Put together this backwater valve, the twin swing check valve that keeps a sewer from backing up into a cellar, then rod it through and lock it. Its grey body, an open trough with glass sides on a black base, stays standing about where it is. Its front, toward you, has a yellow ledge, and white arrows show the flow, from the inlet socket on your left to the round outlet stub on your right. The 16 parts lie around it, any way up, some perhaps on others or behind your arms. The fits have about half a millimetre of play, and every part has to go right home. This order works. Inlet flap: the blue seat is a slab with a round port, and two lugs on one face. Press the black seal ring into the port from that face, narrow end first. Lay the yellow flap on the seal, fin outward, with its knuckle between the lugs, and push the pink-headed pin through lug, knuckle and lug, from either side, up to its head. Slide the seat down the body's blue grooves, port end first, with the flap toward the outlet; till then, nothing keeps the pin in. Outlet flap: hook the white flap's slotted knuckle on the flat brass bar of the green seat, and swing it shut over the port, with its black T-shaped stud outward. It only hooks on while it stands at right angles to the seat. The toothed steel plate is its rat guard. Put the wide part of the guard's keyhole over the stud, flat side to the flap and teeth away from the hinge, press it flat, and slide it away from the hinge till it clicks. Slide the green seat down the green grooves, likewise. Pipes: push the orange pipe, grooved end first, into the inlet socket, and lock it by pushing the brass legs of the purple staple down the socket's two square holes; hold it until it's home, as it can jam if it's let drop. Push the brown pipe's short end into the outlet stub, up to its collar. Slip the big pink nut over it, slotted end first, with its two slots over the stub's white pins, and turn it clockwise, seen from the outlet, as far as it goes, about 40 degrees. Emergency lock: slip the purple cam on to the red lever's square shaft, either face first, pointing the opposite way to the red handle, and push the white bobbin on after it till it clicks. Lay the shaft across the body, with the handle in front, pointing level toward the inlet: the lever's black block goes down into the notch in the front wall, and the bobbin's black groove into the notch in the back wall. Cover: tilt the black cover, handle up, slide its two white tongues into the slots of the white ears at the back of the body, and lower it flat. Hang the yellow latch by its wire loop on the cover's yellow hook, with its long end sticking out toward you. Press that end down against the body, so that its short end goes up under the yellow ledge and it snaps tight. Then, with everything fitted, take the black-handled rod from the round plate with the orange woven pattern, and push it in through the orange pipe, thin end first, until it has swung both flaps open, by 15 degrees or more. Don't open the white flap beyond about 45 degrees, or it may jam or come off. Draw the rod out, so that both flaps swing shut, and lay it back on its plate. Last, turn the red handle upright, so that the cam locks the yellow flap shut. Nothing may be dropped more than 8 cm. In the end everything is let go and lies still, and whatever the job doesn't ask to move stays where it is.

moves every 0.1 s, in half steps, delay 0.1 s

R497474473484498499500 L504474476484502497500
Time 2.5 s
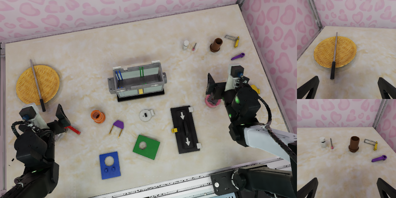C574 R574670324495534594600494507094 L412668292472534590596501529094

R494446446468494498500 L509448451471504493500
R492418425458492496500 L514420435461506491500
R489420417448492496500 L516420428451508489500
R486466400428490493500 L520460414434510486500
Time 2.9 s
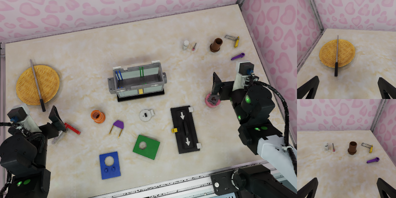C574 R574654319495538592599494508094 L413653287474538589596501528094

R489498386416490492500 L525492399422510483500
R492498377414490492500 L528492391420512483500
R493480375420492493500 L531476388426512482500
R493464373424492494500 L529460387430512483500
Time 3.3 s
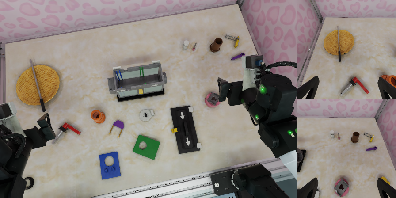C574 R572644308493563577599494514094 L415643277480562576597503523094

R493458373427492497500 L531456386432512483500
R499486398442494497500 L527484411446510486500
R502512423458496498500 L521508433461506489500
R502526445470498498500 L515524452475504493500
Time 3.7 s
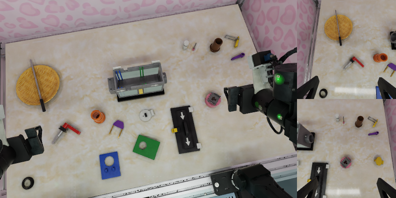C574 R571634297492579561598496519094 L417632268486578561598503519094

R498516467482498501500 L507516471485502495500
R495506481489498502500 L505506485492502499500
R494498487 L502502490
R493496493 L501500494
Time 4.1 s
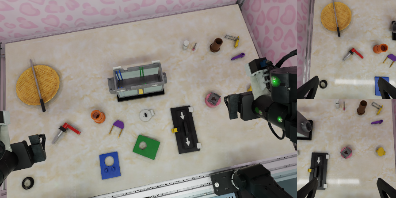C574 R572638290493586550598496520094 L419636262489584553598502518094

R494494497
R496494499 L500496500
R500496502 L500494502
L500494502
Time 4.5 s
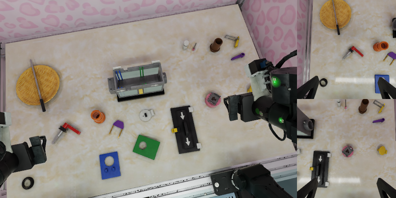C574 R571637289492587549598498520094 L420636261489585551599502517094

L499494504
L500496502
L500496502
hold
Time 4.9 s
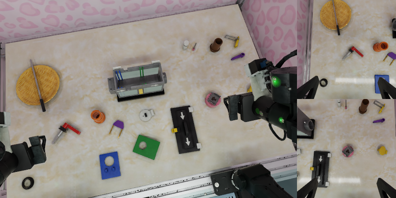C574 R571637289492587549598498520094 L419636261489585552599502517094

hold
hold
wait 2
R472510499502494500463
R442520497504486503463
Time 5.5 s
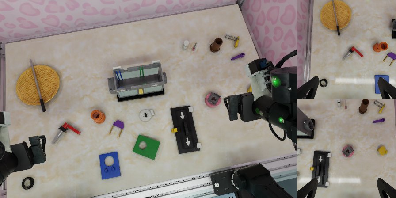C574 R571637289491587549598498521085 L419636261489585552599502517094

R421530498504482503481
R447532500504492501500
R450534505504494501500
R444534508506494501500
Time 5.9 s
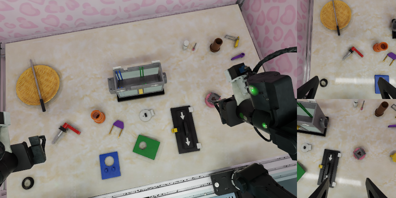C574 R559640288483586548595500533058 L419636261489585552599502517094

R426538505506488501500
R448532507504494501500
R448530509506494501500
R442530507508492501500
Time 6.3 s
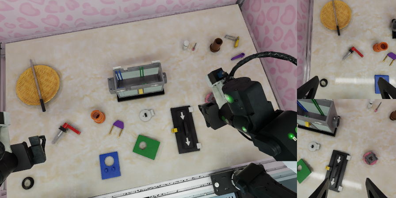C574 R549644287478586547591501541058 L419636261489585552599502517094

R424538504508486501500
R446532504506492501500
R448530509508494501500
R440528507507492503500
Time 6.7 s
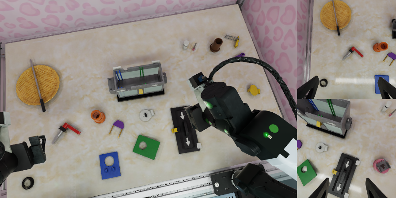C574 R538648287473585546587502549058 L419636261489585552599502517094

R424536504507486503500
R444532504506492501500
R444530506508492501500
R438528505509490504500
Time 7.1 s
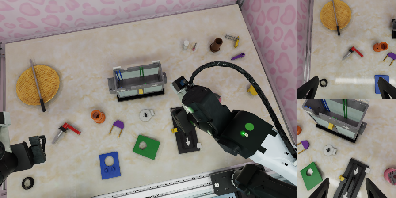C574 R528652286468584544583502556058 L419636261489585552599502517094

R422536504507486503500
R444530504507490503500
R442528504507488503500
R434522504509486506500
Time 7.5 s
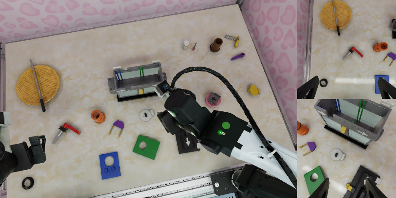C574 R517657286464583543578502562058 L419636261489585552599502517094

R419532499509482504500
R435524500507486503500
R430512503509484506500
R421502508510482510500
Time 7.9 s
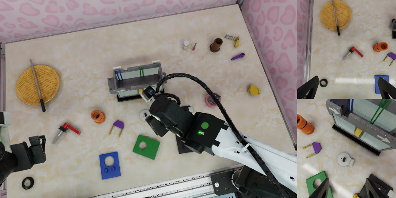C574 R508663285461583540573502568058 L419636261489585552599502517094

R404508504512478510500
R427510501509482508500
R427512499509480508500
R420508501508480510500
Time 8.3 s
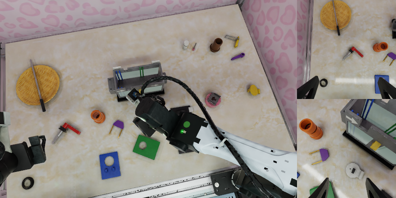C574 R497667285456581538568501574058 L419636261489585552599502517094

R404512500510476510500
R425510496509480508500
R428512495509480508500
R421510496509480508500
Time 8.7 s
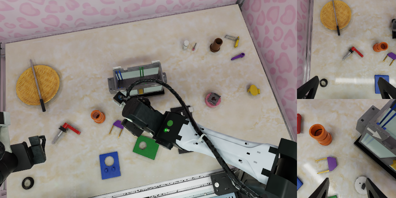C574 R486671285452580536560501580058 L419636261489585552599502517094

R407514497508476510500
R428512495507480507500
R438512495507482507500
R442506495507484507500
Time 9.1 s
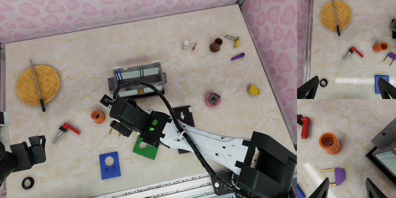C574 R475674285447579532553501585058 L419636261489585552599502517094

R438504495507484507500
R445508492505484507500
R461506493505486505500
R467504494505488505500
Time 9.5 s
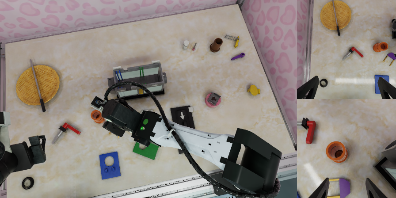C574 R468676285444577530548501588058 L419635261489585552599502517094

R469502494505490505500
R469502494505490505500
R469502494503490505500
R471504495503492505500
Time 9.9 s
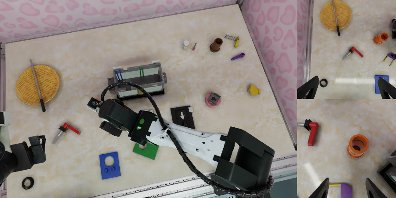C574 R465677285442577529545500589058 L419635261489585552599502517094

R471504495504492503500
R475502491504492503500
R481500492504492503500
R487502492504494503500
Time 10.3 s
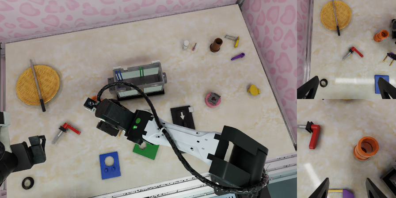C574 R462678285441576528544500590058 L419635261489585552599502517094

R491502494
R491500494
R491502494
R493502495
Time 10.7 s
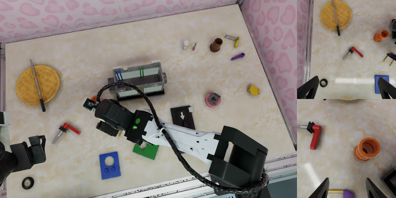C574 R461677285441575528542500591058 L419635261489585552599502517094

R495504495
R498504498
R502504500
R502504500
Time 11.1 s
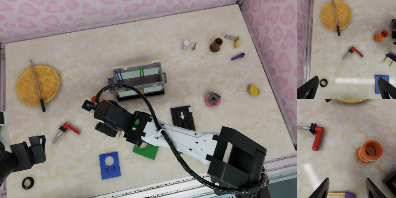C574 R460677284439575528541499591058 L419635261489585552599502517094

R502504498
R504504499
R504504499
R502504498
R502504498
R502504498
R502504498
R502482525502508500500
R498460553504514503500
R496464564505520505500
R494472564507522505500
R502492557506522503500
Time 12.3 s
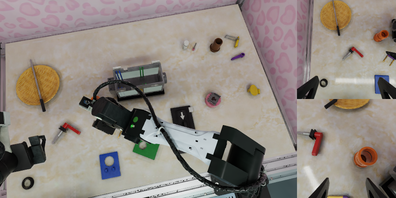C574 R458674287439573530543499590058 L419635261489585552599502517094

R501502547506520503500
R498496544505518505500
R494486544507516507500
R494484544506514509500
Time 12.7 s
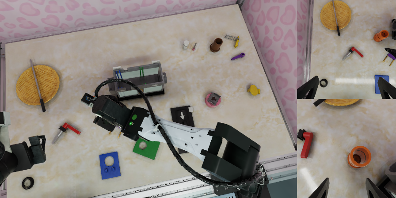C574 R459678290442574533547498588058 L419635261489585552599502517094

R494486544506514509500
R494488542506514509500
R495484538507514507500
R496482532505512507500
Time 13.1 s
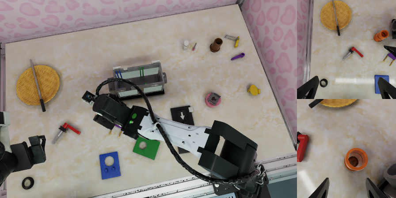C574 R458679293441573536549497587058 L419635261489585552599502517094

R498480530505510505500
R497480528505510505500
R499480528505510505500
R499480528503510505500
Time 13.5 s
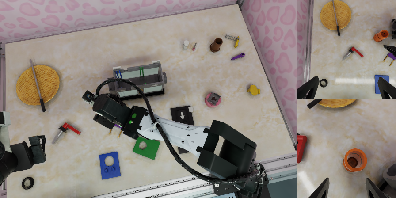C574 R458679293441572537550497586058 L419635261489585552599502517094

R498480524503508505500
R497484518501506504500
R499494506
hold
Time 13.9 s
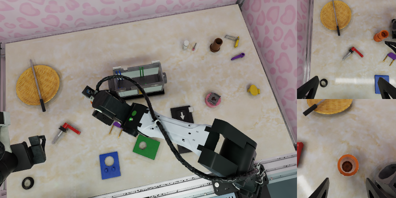C574 R458677297441570540554497584058 L419635261489585552599502517094

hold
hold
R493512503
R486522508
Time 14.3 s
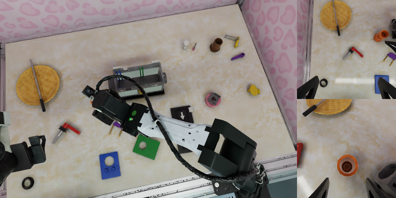C574 R458677297441570540554497584058 L419635261489585552599502517094

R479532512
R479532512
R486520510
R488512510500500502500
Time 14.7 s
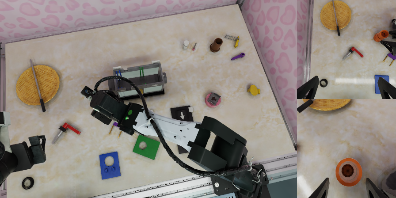C574 R456682298442571540554497584058 L419635261489585552599502517094

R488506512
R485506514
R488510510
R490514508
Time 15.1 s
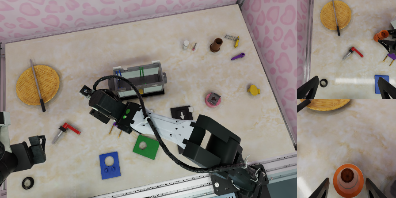C574 R454684300442571540554497584058 L419635261489585552599502517094

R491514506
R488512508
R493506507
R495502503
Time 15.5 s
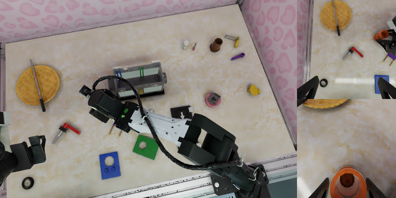C574 R452687301442571540554497584058 L419635261489585552599502517094

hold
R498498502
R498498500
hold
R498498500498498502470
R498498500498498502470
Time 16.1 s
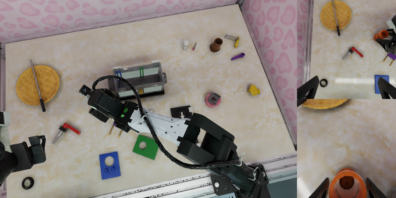C574 R452687301442571540555497584051 L419635261489585552599502517094

R498498500498498502484
R498498498500498500489
R498500498500498500489
R498500498500498500489
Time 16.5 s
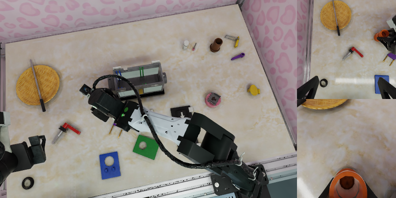C574 R452687302442571540555498584039 L419635261489585552599502517094

hold
hold
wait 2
R498482498 L500500500500500500470
R500464500 L500500500500500500470
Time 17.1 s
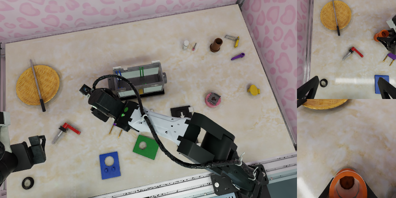C574 R452687301442571539554498584039 L419635261489585552599502517087

R503446474493502503490 L500500500500500500484
R510436449486502508490
R514434446486504510490
R514432425481504515490
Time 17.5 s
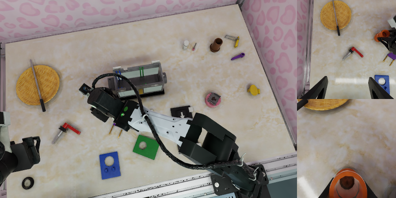C574 R453685300442572538555501583039 L419635261489585552599502517064

R515442409476506518490
R521458400472508517490
R519462398470508521490
R514456401471510525490
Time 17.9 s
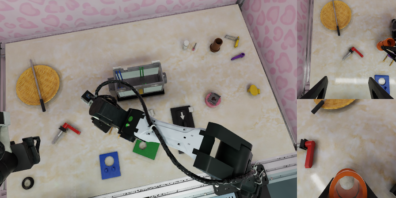C574 R455680287439573531557513582039 L419635261489585552599502517064

R511450406471512527490
R511446408472512529490
R509446406470512529490
R513448409471512527490
